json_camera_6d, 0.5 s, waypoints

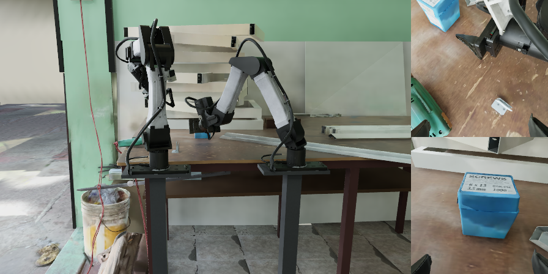R -12 -45 1517, -11 7 99, 99 -7 12, 90. L -162 -136 1358, 53 66 53, 61 13 -78, 88. Camera 347, 0 -98 -21
{"right": {"position": [-0.012, -0.045, 1.517], "rotation": [-0.077, -0.995, 0.061, 0.990, -0.070, 0.119], "gripper": 0.090}, "left": {"position": [-0.162, -0.136, 1.358], "rotation": [0.587, -0.737, 0.334, 0.612, 0.134, -0.780], "gripper": 0.088}}

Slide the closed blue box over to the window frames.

{"done": true}
